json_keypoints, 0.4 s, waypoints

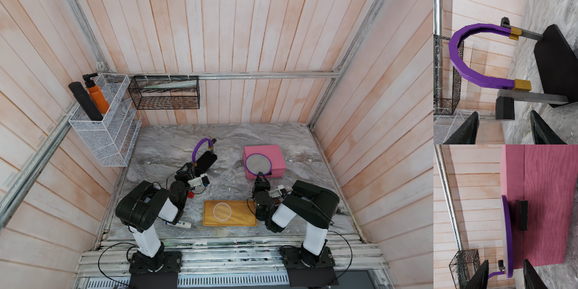R 323 -154 103, 98 -14 -12, -12 3 -99, 38. L 372 185 112, 98 -16 -14, -17 -23 -96, 57. Camera -115 59 895, 63 -1 -78, -3 -100 -1
{"right": {"points": [205.0, -137.3, 117.1, 326.3, -155.0, 131.8, 319.6, -153.4, 74.1]}, "left": {"points": [254.6, 204.0, 128.3, 365.4, 176.1, 75.2, 378.5, 193.9, 148.8]}}

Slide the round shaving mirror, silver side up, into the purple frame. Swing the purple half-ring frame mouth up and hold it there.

{"right": {"points": [225.6, -136.3, 111.9, 347.3, -152.0, 126.6, 340.3, -151.2, 68.3]}, "left": {"points": [273.4, 203.2, 124.7, 383.9, 175.2, 71.4, 397.3, 192.6, 144.1]}}
